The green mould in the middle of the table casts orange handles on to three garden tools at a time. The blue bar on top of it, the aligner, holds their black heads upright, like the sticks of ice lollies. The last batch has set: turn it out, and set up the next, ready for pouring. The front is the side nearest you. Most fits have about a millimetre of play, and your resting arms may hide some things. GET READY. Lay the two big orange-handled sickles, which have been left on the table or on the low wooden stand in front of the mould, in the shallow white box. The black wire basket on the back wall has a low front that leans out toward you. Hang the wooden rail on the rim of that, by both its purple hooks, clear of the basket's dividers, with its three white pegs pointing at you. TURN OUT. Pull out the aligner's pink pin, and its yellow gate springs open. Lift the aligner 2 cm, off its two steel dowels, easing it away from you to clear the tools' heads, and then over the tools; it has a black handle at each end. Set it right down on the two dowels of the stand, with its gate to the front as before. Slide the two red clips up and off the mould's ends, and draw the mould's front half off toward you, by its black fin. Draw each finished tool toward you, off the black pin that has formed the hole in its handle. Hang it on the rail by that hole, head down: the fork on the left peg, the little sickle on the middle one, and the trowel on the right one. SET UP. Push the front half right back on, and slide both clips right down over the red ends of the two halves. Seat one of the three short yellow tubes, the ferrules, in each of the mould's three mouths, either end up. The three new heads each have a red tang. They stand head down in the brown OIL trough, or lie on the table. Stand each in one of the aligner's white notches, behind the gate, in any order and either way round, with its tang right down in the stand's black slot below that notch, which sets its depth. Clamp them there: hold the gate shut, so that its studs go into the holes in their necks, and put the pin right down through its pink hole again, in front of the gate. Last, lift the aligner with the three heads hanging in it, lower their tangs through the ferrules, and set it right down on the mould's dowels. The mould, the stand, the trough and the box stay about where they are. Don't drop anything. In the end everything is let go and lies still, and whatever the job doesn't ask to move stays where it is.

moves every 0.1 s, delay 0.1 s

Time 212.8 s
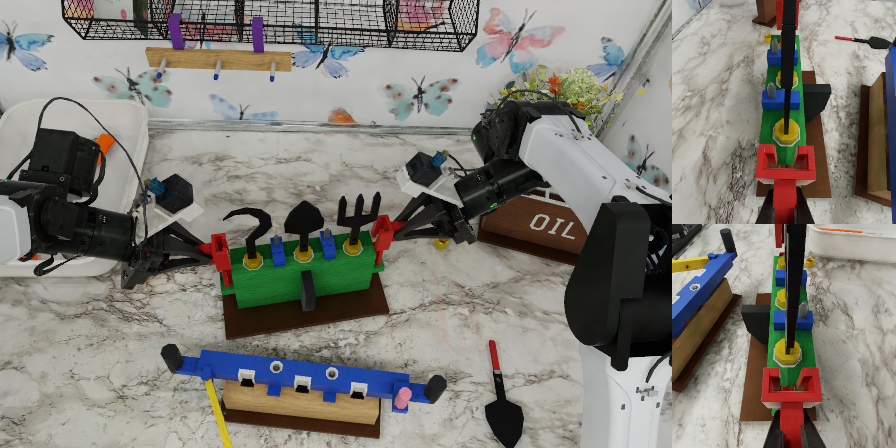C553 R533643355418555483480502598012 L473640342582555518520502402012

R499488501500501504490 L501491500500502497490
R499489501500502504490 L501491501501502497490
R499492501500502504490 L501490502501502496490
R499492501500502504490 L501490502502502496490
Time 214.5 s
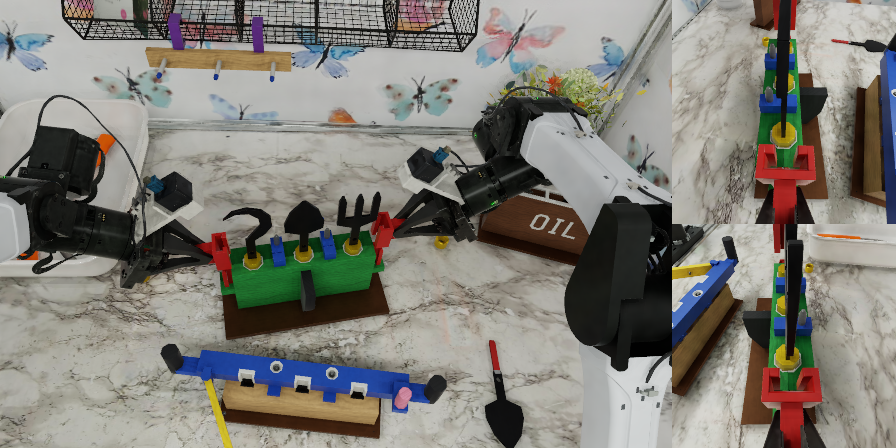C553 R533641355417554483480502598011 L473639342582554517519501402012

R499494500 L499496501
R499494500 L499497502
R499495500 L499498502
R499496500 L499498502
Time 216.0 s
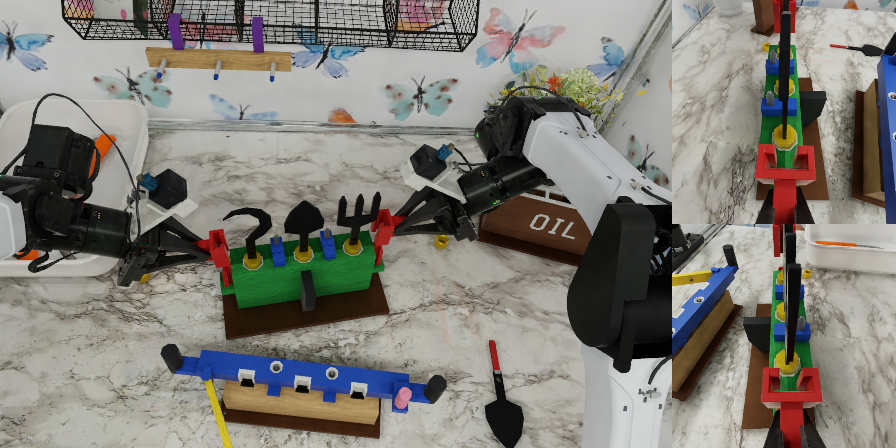C553 R534639354416551484482502598011 L471638342584552517519502402012

R527518509502516496490 L476521483497500503490
R518533509503517495490 L487535477496501504490
R510542514505516494490 L495546472495501504490
R505545516506515494490 L499545476496500504490
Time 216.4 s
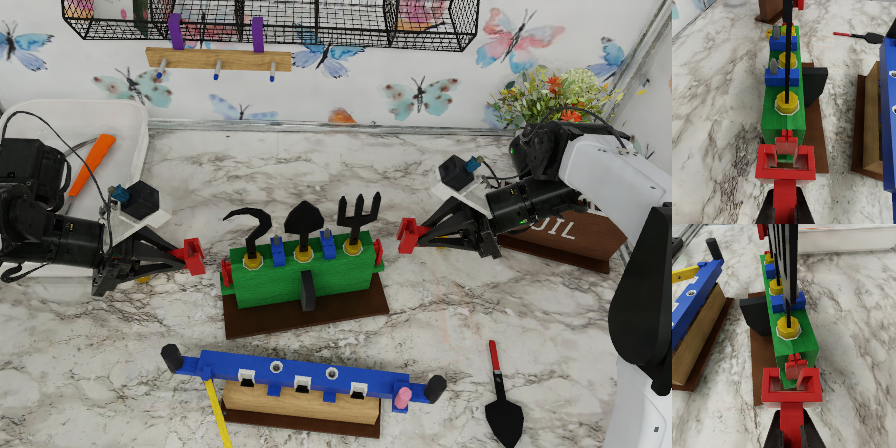C553 R542644352415552495499507600011 L464643339583553517520501402012

R504545519507514494490 L499543484499499505490
R504541521508512494490 L498540491501499505490
R504531522509509494490 L498534494501499505490
R504526521509506495490 L498534496499499505490
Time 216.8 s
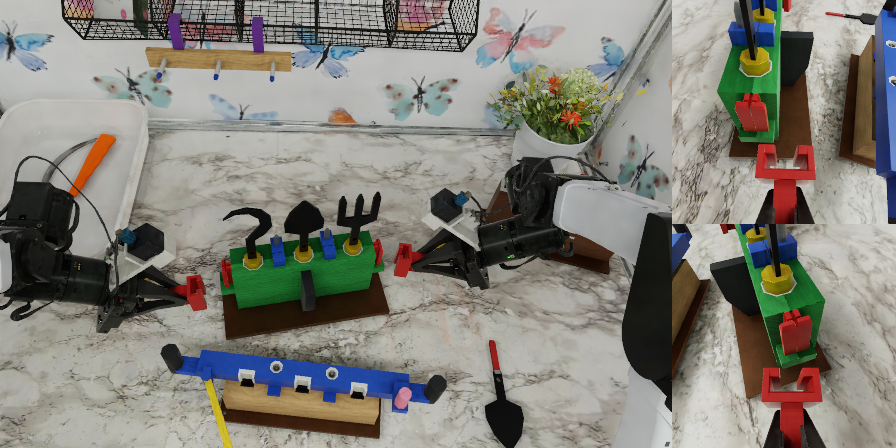C553 R543657351417555505511508599011 L464653334582554517520500402012

R503522519508504496490 L499535497498499504490
R502523515507502496490 L499536497497499504490
R502521511505501496490 L499530495496499504490
R502523509503501496490 L499526495496499504490
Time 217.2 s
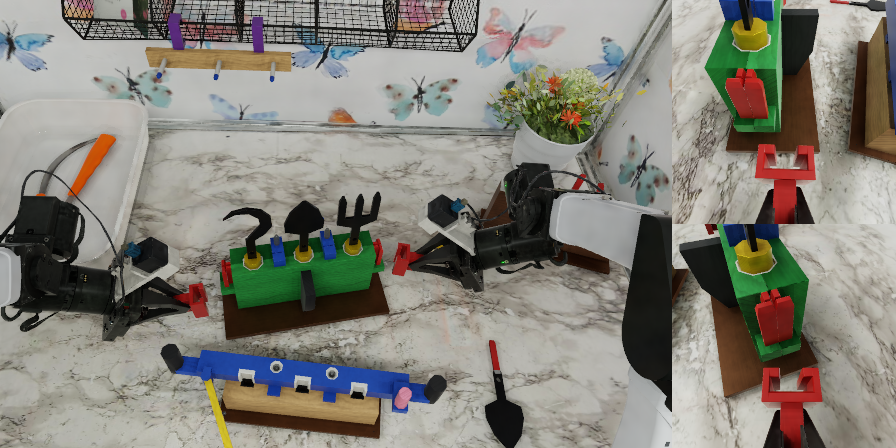C553 R543661354417555511514502599011 L464659334582554518520502402012

R502525507502501497490 L499524495496499504490
R502527506500501497490 L499526493495499503490
R502529506500501497490 L499528492494499503490
R501529505500501497490 L499528491494499504490
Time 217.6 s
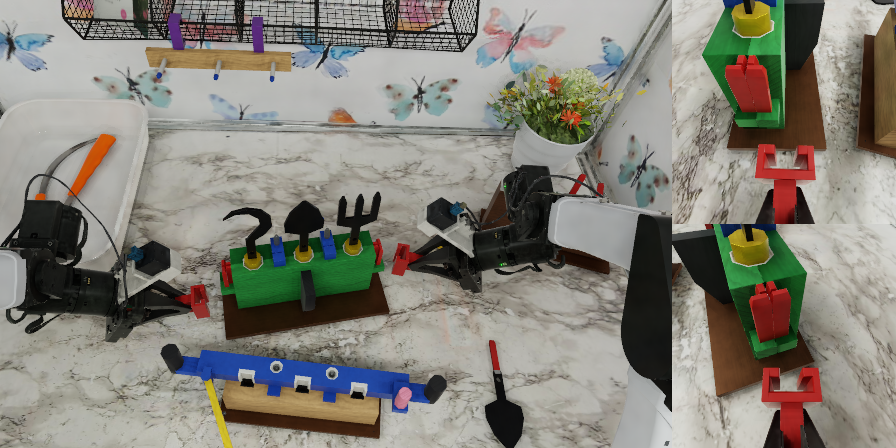C553 R543662355417555512515500599011 L464661335582554519520503402012

R501529505500501497490 L499526492495499504490
R501526505500501497490 L499524492495499503490
R501523506500501497490 L499521492495499503490
R501521505500500497490 L499519491494499503490
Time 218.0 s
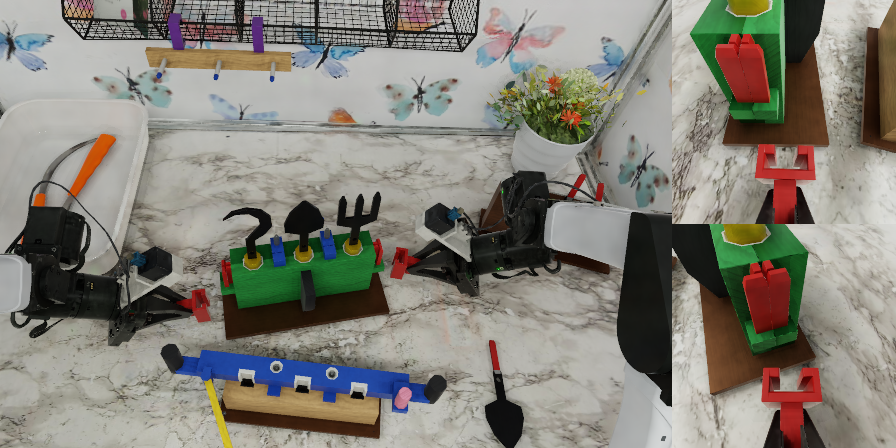C553 R543665355417555513515500599011 L464664335582554519520504402012

R501520504499500497490 L499518491494499503490
R501520504499500497490 L499517491494499503490
R501519504499500497490 L500517490494499503490
R501518504500500497490 L500518490494499503490
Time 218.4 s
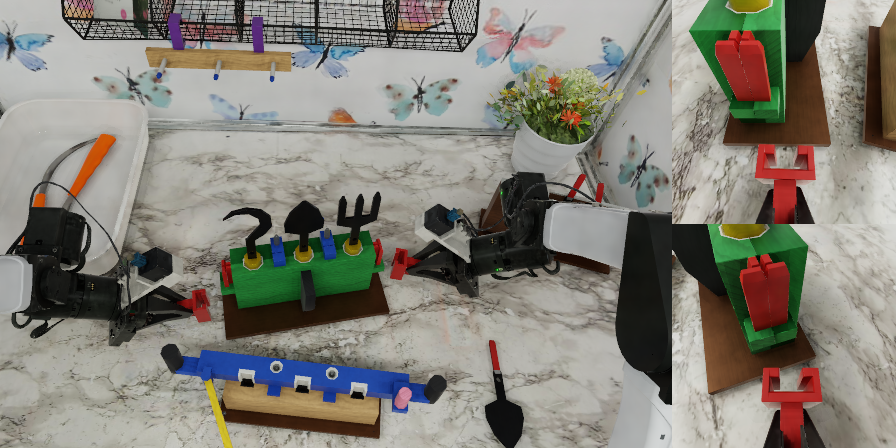C553 R543666355417555512515500599011 L464664335582554519520504402012

R502518504500500497490 L500517490494499503490
R502518504500500497490 L499517490494499503490
R501518504500500497490 L499517490494499503490
R501518504500500497490 L499517490494499503490
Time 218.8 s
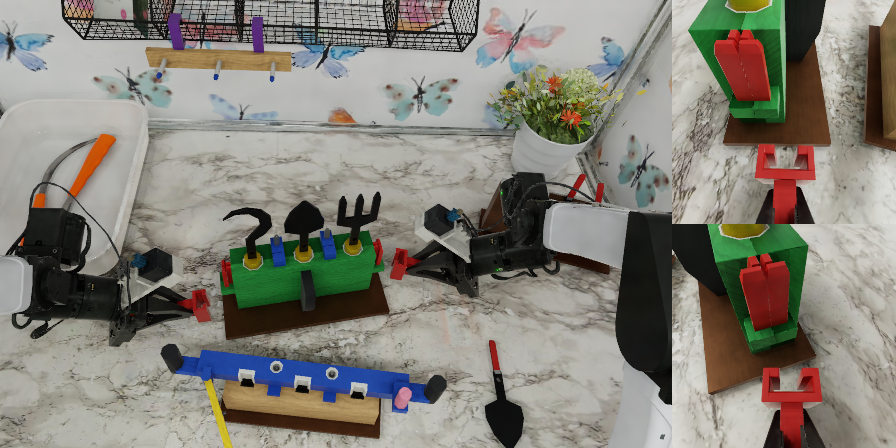C553 R543666355417555512515500599011 L464665335582554519520505402012

R501518504500500497490 L500517490494499503490
R501518504500500497490 L500517490494499503490
R501518504500500497490 L500517490493499503490
R501518504500500497490 L499517490493499503490
R502516504500500497490 L499517490493499503490
R502509504 L499516490493499503490
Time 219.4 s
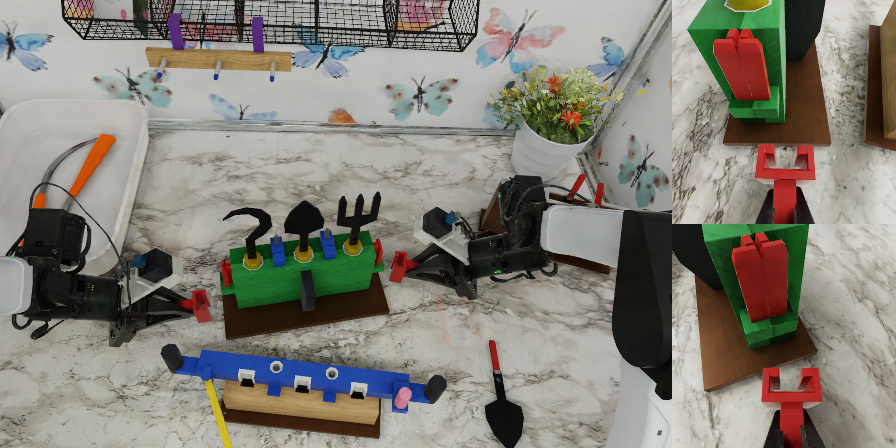C553 R543669355418556512515502599011 L464665335582554520520505402012

R501502504 L499517490493499503490
R500499504 L500517490493499503490
R500499504 L500516490493499503490
R500499504 L500517490493499503490
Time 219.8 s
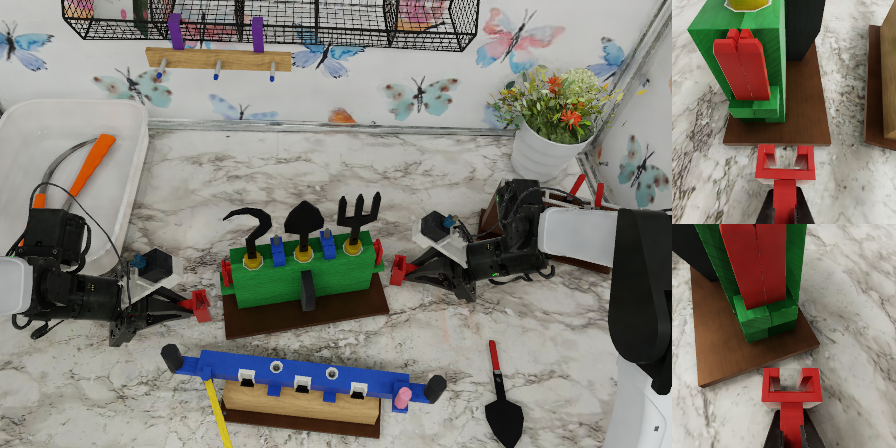C553 R544670355418557512515502599011 L464665335582554520520505402012

R500499504 L499517490493499503490
R500499503 L499517490493499503490
R500499503 L499516490493499503490
R500499504 L500517490493499503490
R500499503 L500517490493499503490
R500499503 L499520488492499504490
R500499503 L499523487491499505490
R500499503 L499525485490499505490
R500499503 L499525485490498505490
R500499503 L499522486490499505490
R500499503 L499516490493499503490
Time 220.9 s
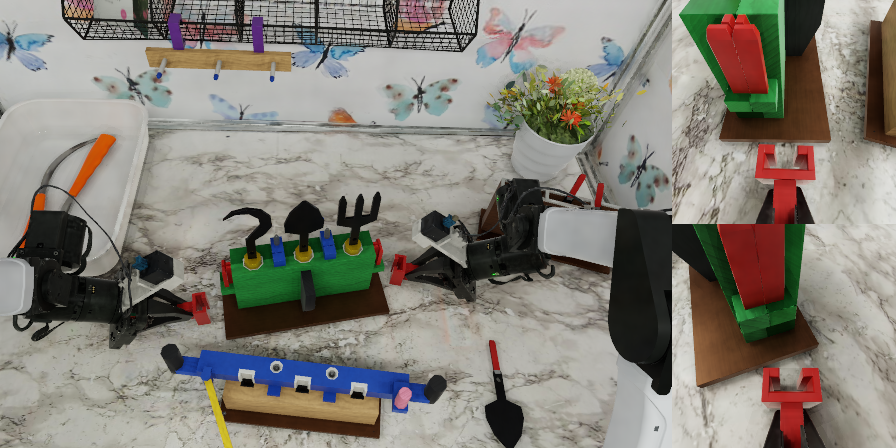C553 R544670356419557512515501599011 L464666335581555519521504402012

R500499502 L500510493495499502490
L500509494496499502490
L500510494496500502490
L500510493496500502490
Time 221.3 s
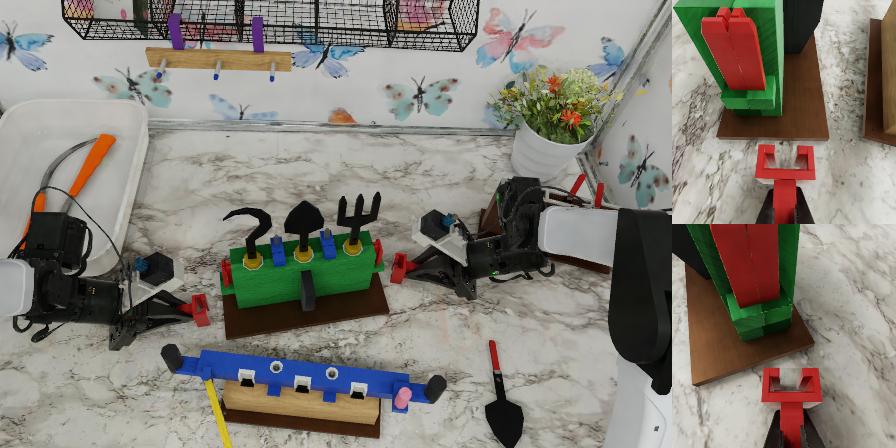C553 R544670356419558512515500599011 L463666334581556519521503402012

L500510493495500502490
L501510493495500502490
L501510493495500502490
L501510494495500502490
L501510494495499502490
L500510494496499502490
L500510494496499502490
L500510494496500502490
L501510493495500502490
L501510493495500502490
L501510493495499502490
L500510493495499502490
L500510493495499502490
L500510493495499502490
L500510493495500502490
L500510493495500502490
L501510493495500502490
L501510493495500502490
L501510493495500502490
L500510494495499502490
L500510494495499502490
L500510494495499502490
L501513491494500503490
L501516489493499503490
L501518488492499503490
L501518488492499503490
L501517489492499503490
L500512493495499502490
L499506496497500501490
L500506496497500501490
L500507496497500502490
L501507495497500501490
L500507495497500501490
L500507496497499501490
L500507495497500501490
L500507495497500501490
L500507495497500502490
L501507495497500501490
L501507495497500501490
L500507495497500501490
L500507495497500501490
L500507495497500501490
L501507495497500501490
L501507495497500501490
L500507495497500501490
L500506496497499501490
L500507495497499501490
L500507495497500501490
L500507495497500501490
L500507495497500501490
L500507495497499501490
L500507495497499501490
L500507495497499501490
L500507495497500501490
L499510493495499502490
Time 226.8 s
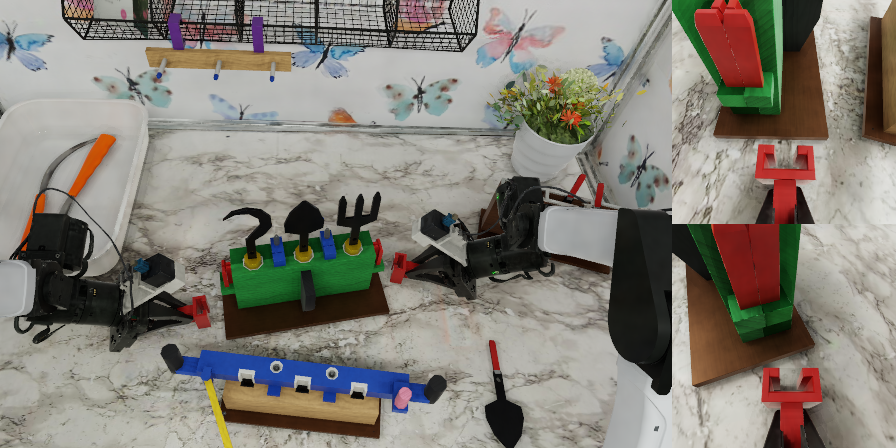C553 R544670356419557512515500599011 L464667334581556518521502402012

L499512491494499503490
L499515489493499503490
L499514490493499503490
L499513491493499503490
L500506495496500501490
L501501499499500500490
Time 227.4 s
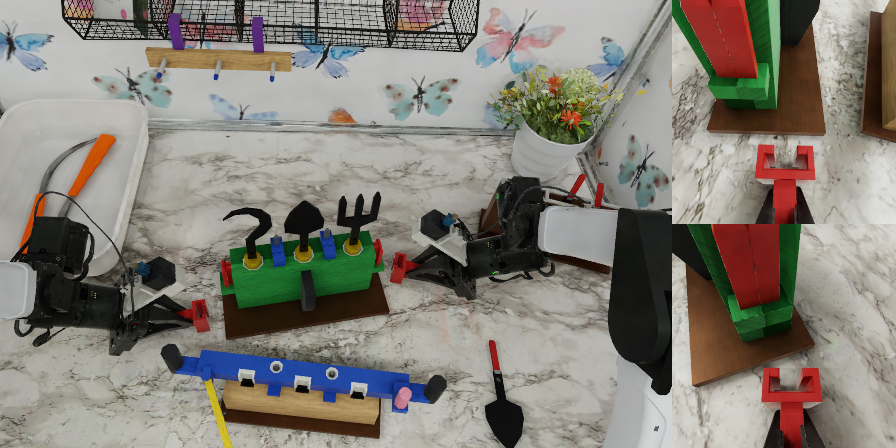C553 R544670356419557512515500599011 L463668333580557518521501402012

hold
hold
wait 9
R500500500500500500519
R500500500500500500519
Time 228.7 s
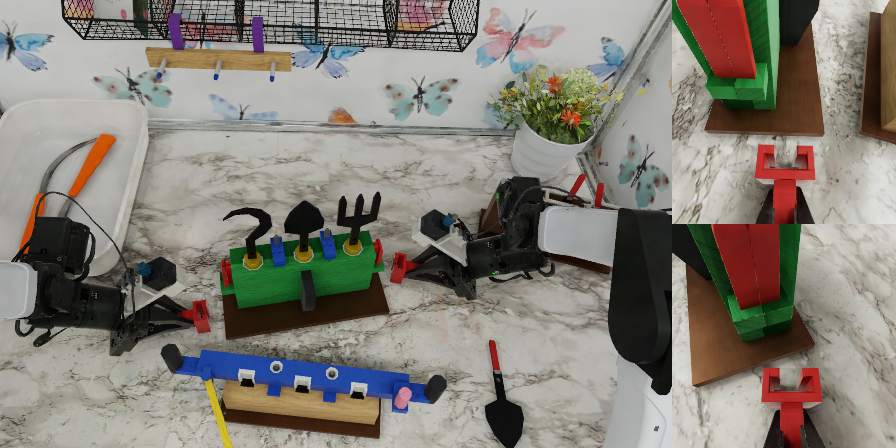C553 R544670356419557512515500599012 L464668333580557517521500402012

R500500500500500500516
hold
hold
hold
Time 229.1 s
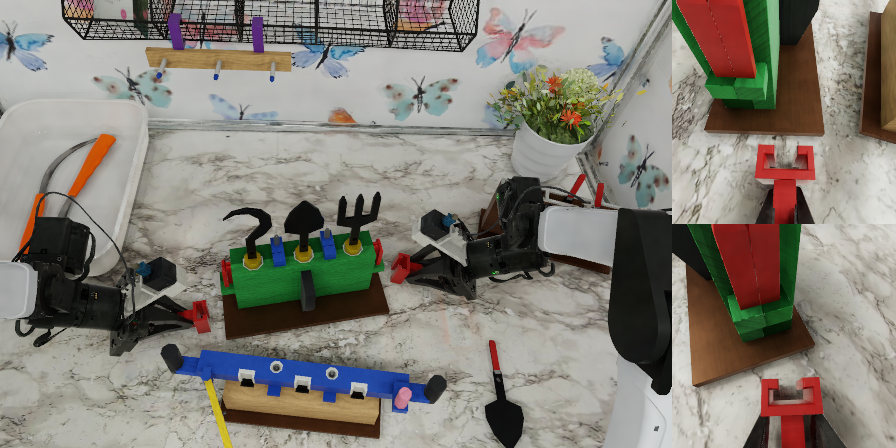C553 R544670356419557512515500599029 L464669333580557517521500402012

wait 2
R505494499
R509487499
R514480498
R516475497
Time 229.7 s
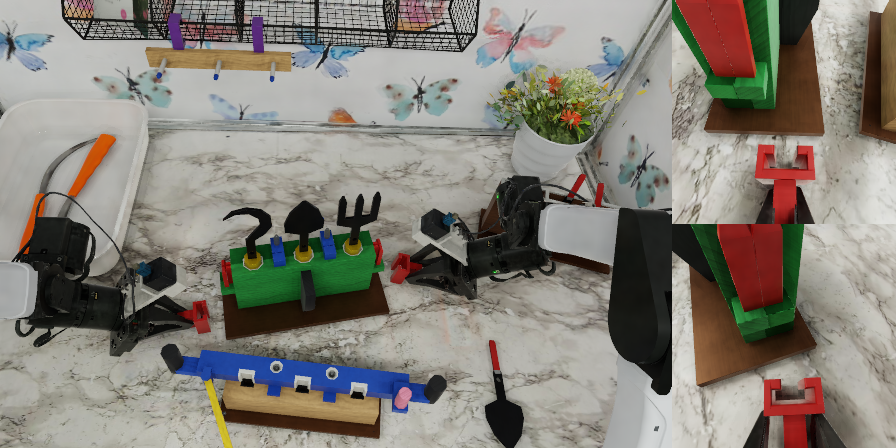C553 R544669356419558511514501599029 L464669333580557517521500402012

R520471497
R520466497
R507464494502506499500
R494464490502510499500
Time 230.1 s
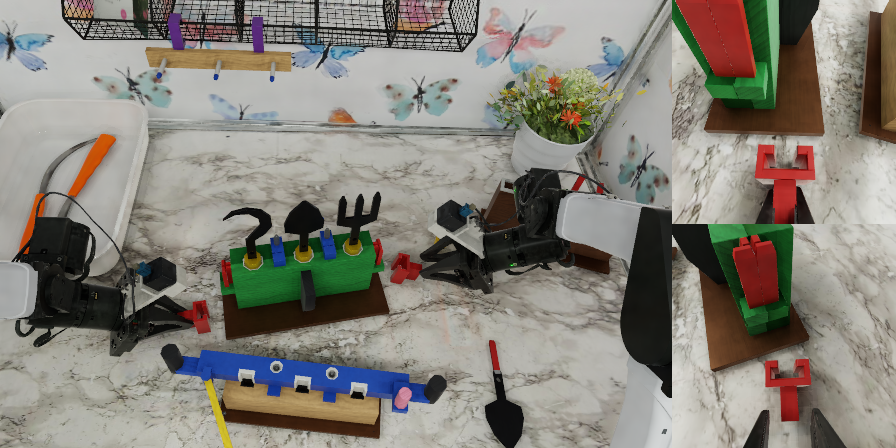C553 R549664356419558511515502599029 L464669333580557517521500402012

R483463486501517499500
R476463489502521499500
R482471498502520498500
R484472503502524498500
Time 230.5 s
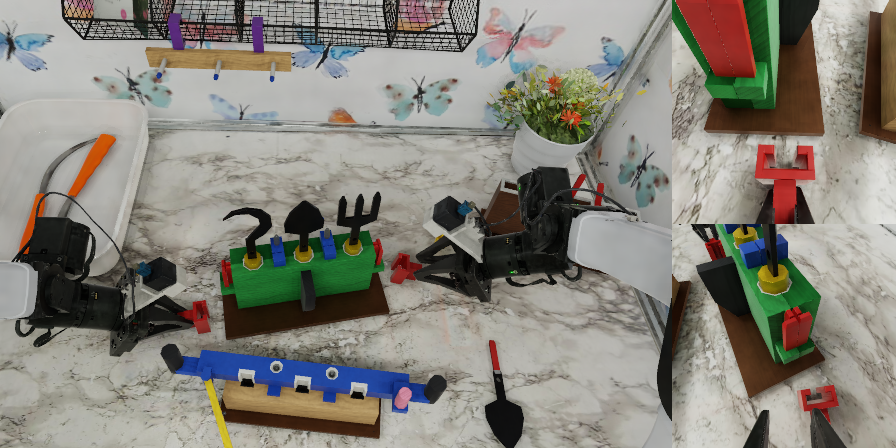C553 R543653348420557519526504597029 L464669333580557517521500402012

R485472505502527497500
R489478503502524497500
R485475503503526498500
R485476505503530498500
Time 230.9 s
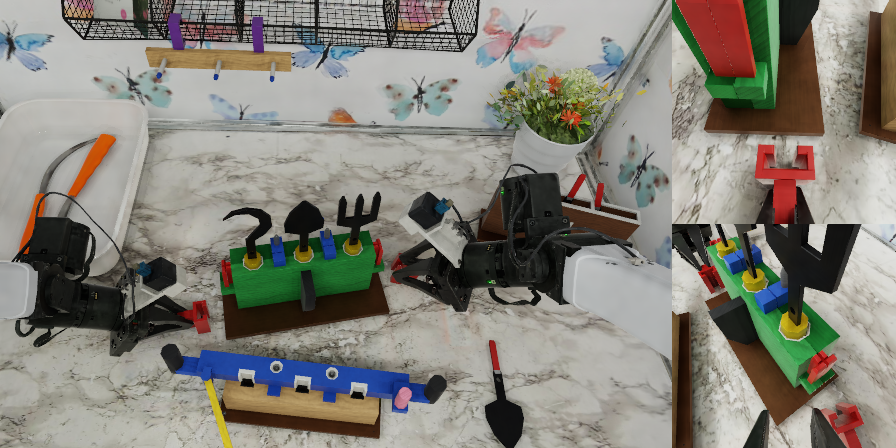C553 R535647344426559531542504591029 L464669333580557517521500402012

R482481499502534498500 L500500500500500500519
R478480499503536499500 L500500500500500500519
R482483502504538500500 L500500500500500500516
R485488505505540500500
